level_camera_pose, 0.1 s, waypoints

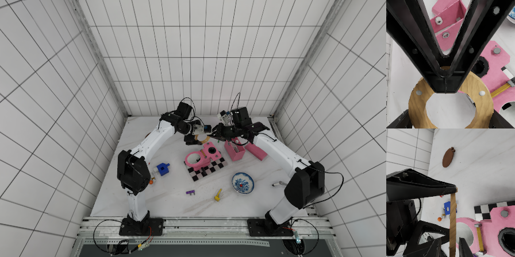R 86 627 487, -78 56 28, 62 76 18, 21. L 37 659 500, 63 75 19, -11 32 -94, 79. Camera 882, 0 76 64, 100 0 0
R522657372422556528562576518021 L509665375563575519489532406079

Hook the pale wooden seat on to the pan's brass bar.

R522658372422557527562576518022 L509665375563576519489532406038
